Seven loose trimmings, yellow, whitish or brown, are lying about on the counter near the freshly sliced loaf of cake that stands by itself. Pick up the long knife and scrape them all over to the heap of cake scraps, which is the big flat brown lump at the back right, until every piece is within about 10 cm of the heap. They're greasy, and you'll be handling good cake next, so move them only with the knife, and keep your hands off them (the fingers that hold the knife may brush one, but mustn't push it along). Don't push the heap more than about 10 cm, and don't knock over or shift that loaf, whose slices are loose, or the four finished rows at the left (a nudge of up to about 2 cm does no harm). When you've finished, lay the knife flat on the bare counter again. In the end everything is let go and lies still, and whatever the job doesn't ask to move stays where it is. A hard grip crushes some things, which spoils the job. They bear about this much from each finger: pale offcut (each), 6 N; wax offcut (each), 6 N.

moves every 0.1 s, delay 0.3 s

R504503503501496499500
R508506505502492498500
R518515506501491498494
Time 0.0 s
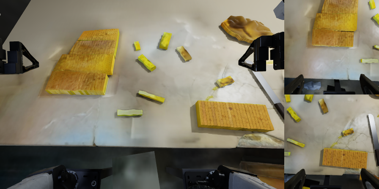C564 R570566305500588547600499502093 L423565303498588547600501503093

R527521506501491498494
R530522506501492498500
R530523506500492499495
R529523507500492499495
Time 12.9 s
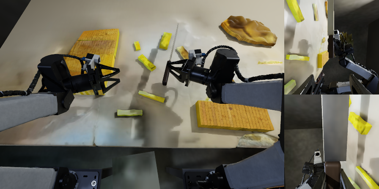C564 R522608336415521548519598490024 L478601320594513533513401501059

R476470514511496510490 L509499500502501493500
R481472511511497508490 L509498501503500493500
R489470508512499505490 L515497504503500494500
R493470507513500504490 L520496506503500495500
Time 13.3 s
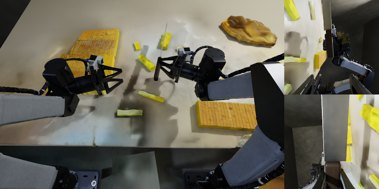C564 R513607340411511543507599489024 L480602320594507532507400501059

R496471506513500503490 L529494509502500496500
R496473506513500502490 L535491514503499497500
R496474506512501502490 L536490517503498498500
R496474506512501502490 L534493518502497498500
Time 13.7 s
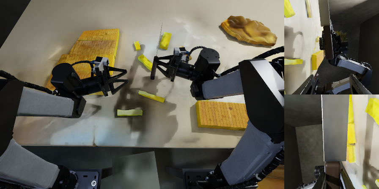C564 R510607341409507542503599489024 L486603320595502530502400501059

R497477505511501501490 L521497515501496499500
R498482504509501501490 L518500514499496499500
R500487503506501501490 L517500513499497499500
R501491502504501500490 L517501512
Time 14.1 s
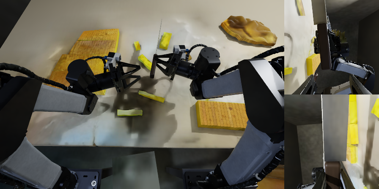C564 R509603341409504541502600494024 L498600324596499529500400498059

R501495501 L517502510
R501497501 L513503509
R500497500 L512502508
R500497500 L511503508
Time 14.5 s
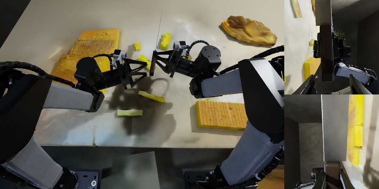C564 R509601342409502541501600499024 L502599326595498530499400497059

R500497500 L511503507
R500497499 L511504507
L510503507
L508503506
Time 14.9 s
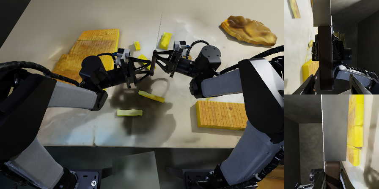C564 R509601342409502542501600499024 L505599327595498531499400497059

R500502500 L506504505
R500503500 L504504504
R500502500 L503504503
L503503503
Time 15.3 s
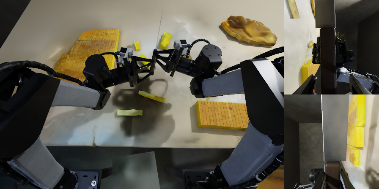C564 R509600342409501542501600500024 L508599328595498531499400497059

L503503503
L503503503
L502502502
hold
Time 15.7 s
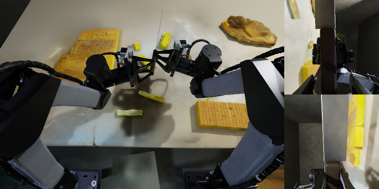C564 R509600342409502542502600500024 L508599329595499532499400498059

hold
hold
L500500500500500500460
L500499499500500500460
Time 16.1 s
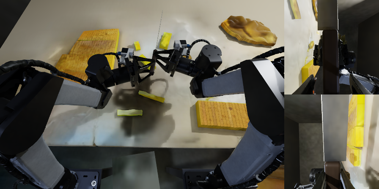C564 R509600342409502542502600500024 L509600329595499532500400499059

L500499499500500500460
L500498499501500500477
L500498499501500500477
L500498499501500500477
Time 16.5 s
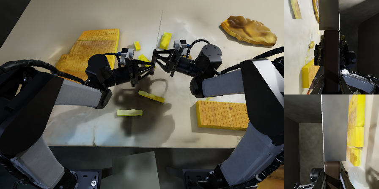C564 R509600342409502542502600500024 L509600329595500532500400499024

R500501500500500500529
R500501500500500500529
R500501500500500500524
R500502500 L499496500
R500502500 L499495500
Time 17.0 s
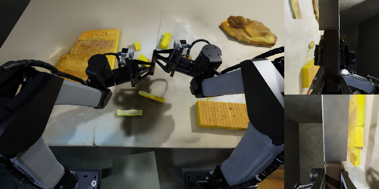C564 R509600342409501542502600500039 L509600329595500532500400500024

R500502500 L499495500
R507504493499499500500 L499495500
R515506486498497499500 L499495500
R522511485496499497500 L499501500502500503490
R526514486494501495500 L499506500501500506490
R518509490494502493500 L499506500501500509490
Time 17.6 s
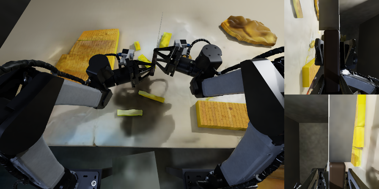C564 R509600342409501541502600501051 L509601329595501532500400501024

R508507491494501492500 L499503500501500510490
R502507491493500491500 L499498500503500510490
R502510493493500490500 L499497501503500510490
R502510495492501490500 L500497502503500511490
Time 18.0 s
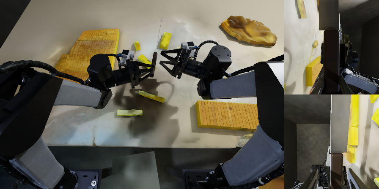C564 R516601340410506543506600500051 L509603329595505532505400501024

R502508497493501489500 L500497502503500511490
R502507497493502489500 L500497501503500511490
R501506496494502488500 L501498500503501511490
R500507495493502487500 L501498499502501512490
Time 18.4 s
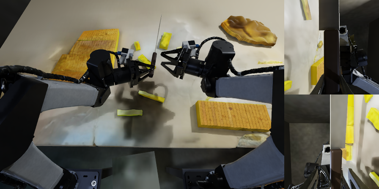C564 R516600338411515543515599497051 L508603329593514533515401499024

R500507495493501487500 L501498499502501512490
R501507495493502486500 L501497499502501511490
R502507494493502485500 L501496499502501511490
R502508493492502483500 L500497499502501511490
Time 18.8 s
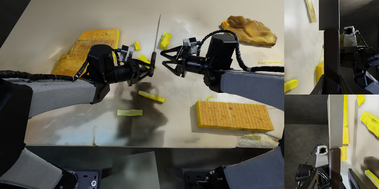C564 R516600339414525544526597495051 L508603329591523534525403497024

R502507493492502482500 L500496499502501511490
R503507492492502480500 L500495498503502511490
R504507490491503479500 L500494498503502511490
R505507490491503477500 L501493498503502510490
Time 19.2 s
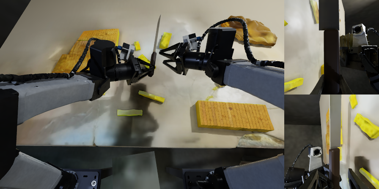C564 R516599339419538544539592493051 L508604330588532534535406496024

R506507490491504475500 L501492498503501510490
R506506490491504473500 L502489499503501507490
R506505489491504472500 L503486499503502505490
R507505489491504472500 L502487499503502502490
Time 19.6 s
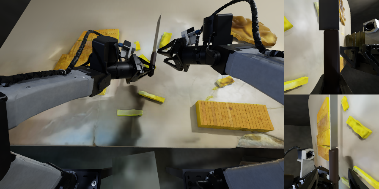C564 R516598340430556544558581489051 L508604330584541535546411494024

R507508489490504471500 L502488499
R502510495492504476500 L501489498
R497513500494503480500 L502489498
R499517500494502486500 L502489498
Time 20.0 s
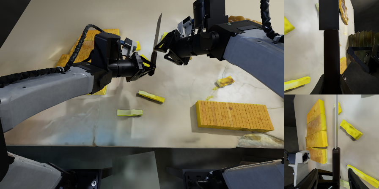C564 R514592340447571546576564488051 L508603330583544535549413492024

R500522501494502491500 L502488498
R501524502494502494500 L502489499
R498525503495502496500 L502491499
R496523503495501497500 L501496499
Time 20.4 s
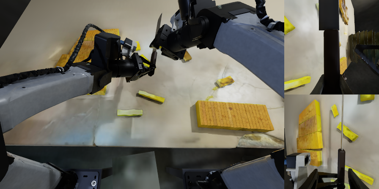C564 R511592341457577546584554489051 L508603330583544535550414492024

R496518503496501498500
R498517502496501498500 L501502499
R498517502496501498500
R498517501496501498500
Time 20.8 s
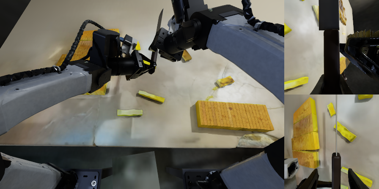C564 R510596342459579545585551487051 L508600330583543535549413490024

R498518501495501499500
R498517500496501499500
R499515500496501499500
R500513499496501499500
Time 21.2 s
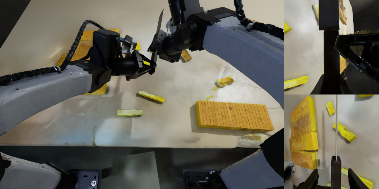C564 R509598342459580544585550487051 L509600330583543535549413490024

R500513498496502499500
R500513498495501499500
R500513498495501499500
R501512497496501499500
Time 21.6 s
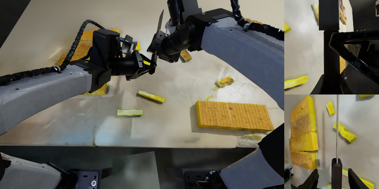C564 R509599343459580544585550487051 L509600330583543534549413490024

R501507497497501499500
R501503497
R501502497
R501502497
R501501498
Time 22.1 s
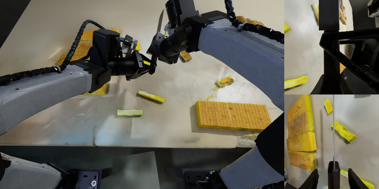C564 R509601343460581542586550486051 L509600330583543534549413490024

hold
hold
hold
hold
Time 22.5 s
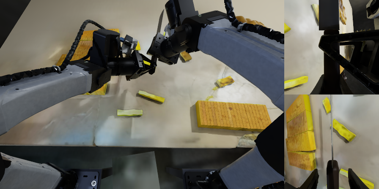C564 R509602343461582542586549485051 L509600330583543534549413490024

hold
hold
hold
hold
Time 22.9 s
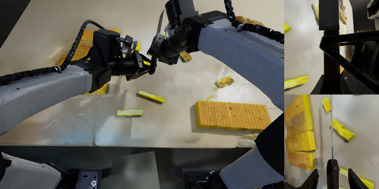C564 R509602342461582541586549485051 L509600330583543534549413490024

R501499500
R501498500
R501498500500500500460
R501498500500500500460
R501497500500500500468
R501497500500500500485
R501497500500500500485
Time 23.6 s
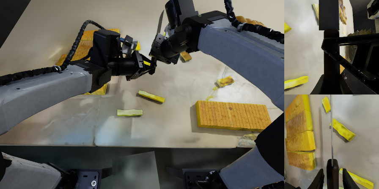C564 R509602342461582541586549485025 L509600330583543534549413490024

R501497500500500500485
R501497500 L499499500500499500519
R501497501 L499499500500499500519
R501497501 L499500501500499501517
R499496503 L498502499
